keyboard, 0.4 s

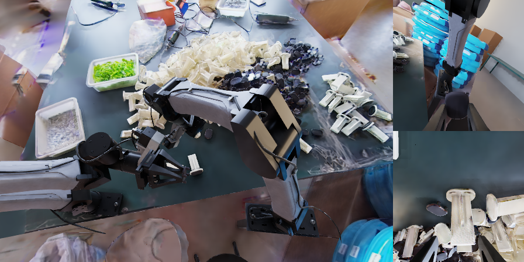R -33 551 335, 27 91 32, -71 -3 70, 52. L -63 423 117, 97 0 -25, -22 -45 -87, 27. Camera 628, -4 87 49, 100 5 0

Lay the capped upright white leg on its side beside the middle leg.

R> f12 k1 l1 x1 L> x5
